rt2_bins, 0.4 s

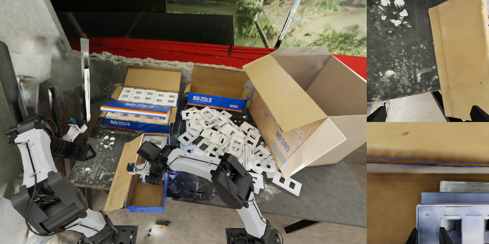R 222 150 52, 1 37 -93, 100 -2 1, 24. L 257 402 196, 31 -26 -91, -21 -96 20, 89. Camera -104 18 841, 65 -1 -76, 2 -100 3

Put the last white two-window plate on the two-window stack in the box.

0 128 127 119 127 128 127 148 128 128 128 128 128 128 13
